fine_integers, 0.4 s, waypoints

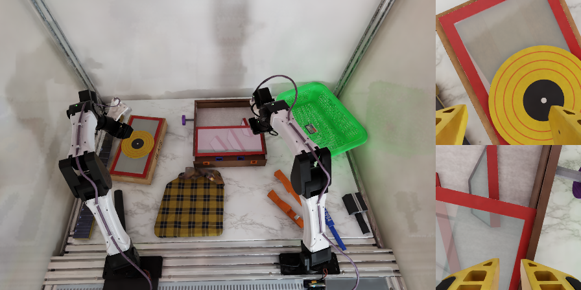R 507 -171 115, 36 4 -93, 23 -97 5, 16. L 508 388 135, 37 -31 -87, -57 -82 5, 59. Camera -104 1 986, 52 0 -85, -2 -100 -1
50659,-17102,11511,30604,3763,5702,1584,50759,38808,13472,27396,-8433,6841,5943

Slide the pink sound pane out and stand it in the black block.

56734,-12595,12693,30063,2706,9344,1030,50660,38711,13119,27315,-8361,6785,6034
